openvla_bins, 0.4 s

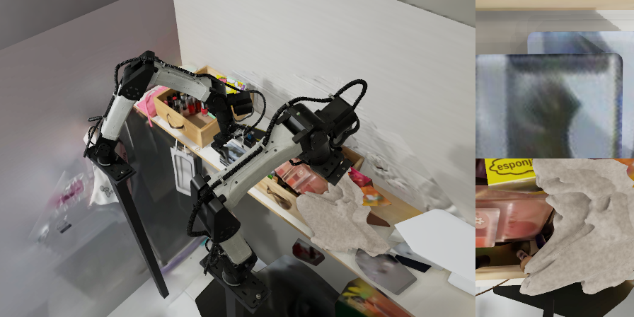R 211 17 909, 33 31 89, 71 54 -45, 94. L -8 -21 1280, 23 80 55, -68 54 -50, 88. Camera 1014, 0 -64 -77

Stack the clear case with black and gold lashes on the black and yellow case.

128 128 128 128 128 128 255 128 128 128 128 128 128 239
